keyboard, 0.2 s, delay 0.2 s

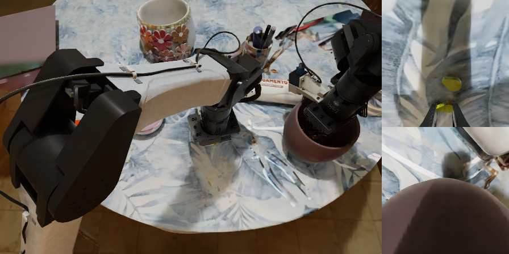R 276 489 252, 1 100 1, 84 -1 54, 28. L 41 542 244, -1 100 -1, 97 1 23, 19. Camera 556, -1 89 46, 100 1 0

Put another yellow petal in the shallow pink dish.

R> d1 L> x19
